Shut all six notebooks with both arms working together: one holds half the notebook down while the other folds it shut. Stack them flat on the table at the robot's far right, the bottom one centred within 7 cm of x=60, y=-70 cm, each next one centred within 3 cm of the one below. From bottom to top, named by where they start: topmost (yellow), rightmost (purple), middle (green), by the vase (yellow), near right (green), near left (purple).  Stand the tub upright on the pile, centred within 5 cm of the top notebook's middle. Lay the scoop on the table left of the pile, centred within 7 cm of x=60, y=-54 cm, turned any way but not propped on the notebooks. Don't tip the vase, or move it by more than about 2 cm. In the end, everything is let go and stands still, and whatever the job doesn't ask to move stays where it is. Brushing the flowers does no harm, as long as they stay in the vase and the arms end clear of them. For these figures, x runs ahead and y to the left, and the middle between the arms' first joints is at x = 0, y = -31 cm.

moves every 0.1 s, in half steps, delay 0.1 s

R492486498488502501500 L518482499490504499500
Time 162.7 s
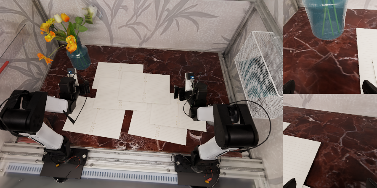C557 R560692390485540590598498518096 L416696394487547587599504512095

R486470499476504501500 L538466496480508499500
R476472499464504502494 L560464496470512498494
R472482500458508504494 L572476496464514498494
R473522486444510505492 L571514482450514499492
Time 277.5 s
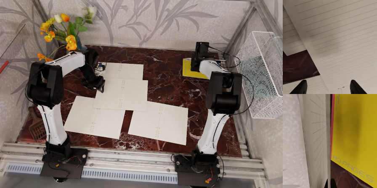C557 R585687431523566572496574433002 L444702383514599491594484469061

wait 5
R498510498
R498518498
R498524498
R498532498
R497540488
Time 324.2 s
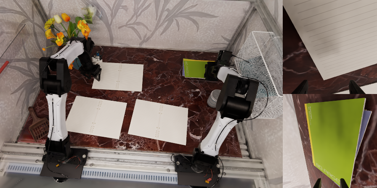C557 R599694418504574567496567426027 L437703404513599491594485468058

R494508474490500503500
R495506478492500502500
R495508482494500500500
R495512486494500500500
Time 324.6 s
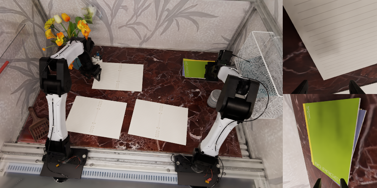C557 R599693416504575566496566425027 L437703404513599491594485468058

R497516488494500500500
R498512494
R498508498
R498506500
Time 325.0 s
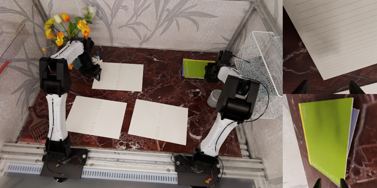C557 R599694414504577564495564423027 L437703404513599491594485468058

R498504500
R500504502
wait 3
R474486500500490496500
R448470497497480490500
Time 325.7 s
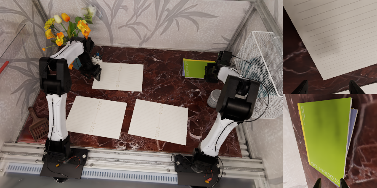C557 R599695414504577564496564423027 L437703404513599491594485468058

R421472493495470486506
R409474491495464482506
R431480492497470484500
R435494488495470484500
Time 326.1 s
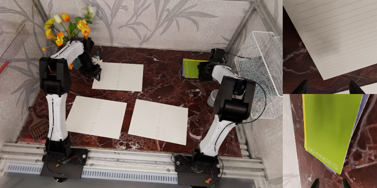C557 R586692414499578562512562422032 L437703404513599491594485468058

R433502486495470482500
R439502486495474484500
R431500488497470484506
R429498488497468482506
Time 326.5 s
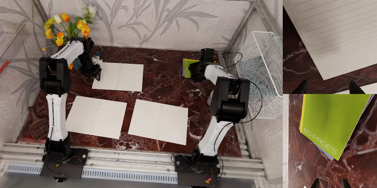C557 R575694413495580559528558424033 L437703404513599491594485468058

R441496489497474484500
R433496488497470484500
R431498488495470482500
R443496491497474484500
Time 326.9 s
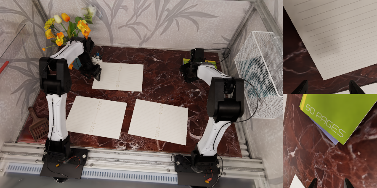C557 R563695412492582557545554429038 L437703404513599491594485468058

R435498492497472484508
R432498496497470482508
R442496499497474484500
R432500502497470484500
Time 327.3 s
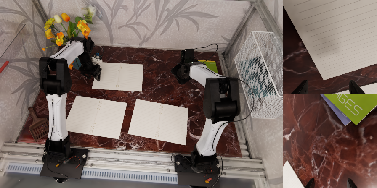C557 R552695409489584553560548436045 L437703404513599491594485468058

R432510500493470482500
R442518497491474484500
R434520494491472483506
R431520492491470481506
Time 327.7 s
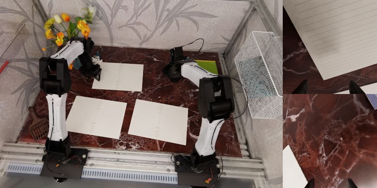C557 R540695409487585551573543446047 L437703404513599491594485468058

R442516497493474484500
R436518496493470482500
R434520494491470481500
R442518495493474482500
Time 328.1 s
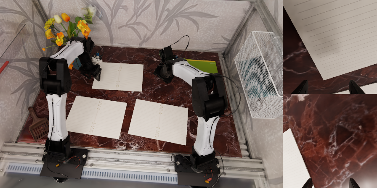C557 R529696408486587547583536458051 L437703404513599491594485468058

R433520492491470483507
R433520490491470481507
R444518495491474483500
R439522492491472483500
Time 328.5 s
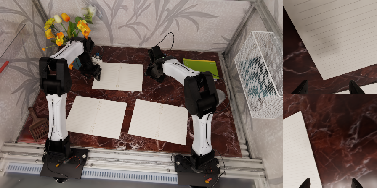C557 R517697407485589543592529472057 L437703404513599491594485468058

R445524487489474483500
R447524489491476483500
R463520490491482484500
R473524490491486486507
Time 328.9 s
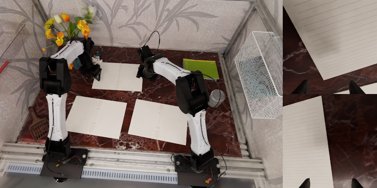C557 R506699406486591539596522485057 L437703404513599491594485468058

R480524493493488488507
R480526495493490490500
R480526495493490490500
R480524495494492492500
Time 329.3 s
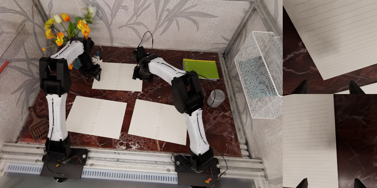C557 R503701405487592537598518491064 L437703404513599491594485468058

R484522497494492492500
R486522497496492492500
R484522497496494492500
R486520495496494494500
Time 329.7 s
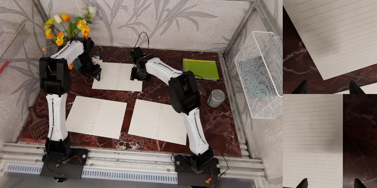C557 R500702405487593536599515495064 L437703404513599491594485468058

R490518497496496494500
R496516498496498496500
R500514500
R500514500
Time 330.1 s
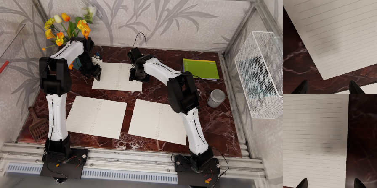C557 R498702404488593535599514498064 L437703404513599491594485468058

R500514500
R500514500
R500510498
hold
